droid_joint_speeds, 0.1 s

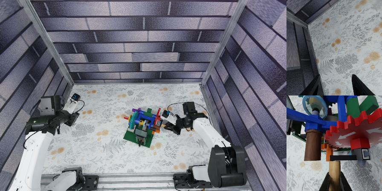R joints 4 77 49 -43 -39 -57, 266 -184 134, 21 65 -73, 92 -37 -6, 17. L joints 6 60 68 -55 0 35, 285 335 272, 67 7 -74, -35 -85 -40, 56. Camera -115 -36 903, 63 -1 -78, -2 -100 0

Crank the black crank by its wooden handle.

[0.01, -0.01, -0.10, 0.06, 0.00, 0.01, 1.00, 0.00, 0.00, 0.00, 0.00, 0.00, 0.00, 0.42]
